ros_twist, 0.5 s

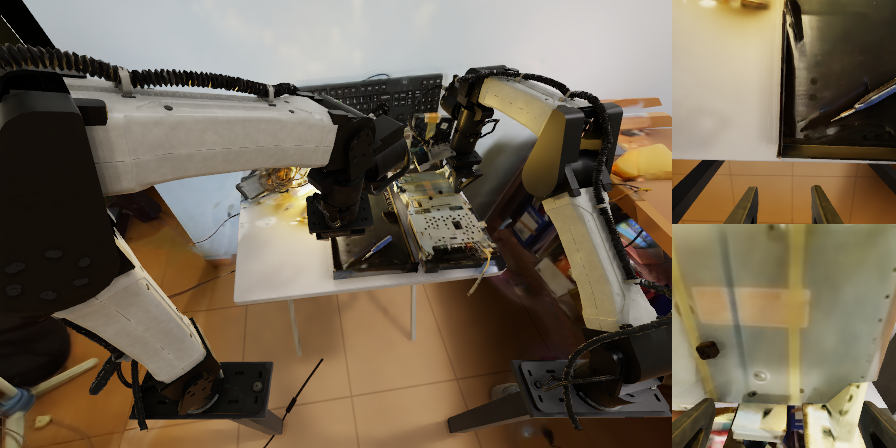R 484 -213 52, -3 -1 -100, 99 11 -3, 93. L 230 92 130, 23 5 -97, 12 -99 -2, 33. Camera -90 91 529, 65 1 -76, 0 -100 -1

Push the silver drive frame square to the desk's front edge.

right_twist: {linear: {x: -0.002, y: 0.005, z: -0.002}, angular: {x: 0.01, y: 0.00, z: 0.00}}
right_gripper: {position: 0.094}
left_twist: {linear: {x: 0.000, y: 0.000, z: 0.000}, angular: {x: 0.00, y: 0.00, z: 0.00}}
left_gripper: {position: 0.033}
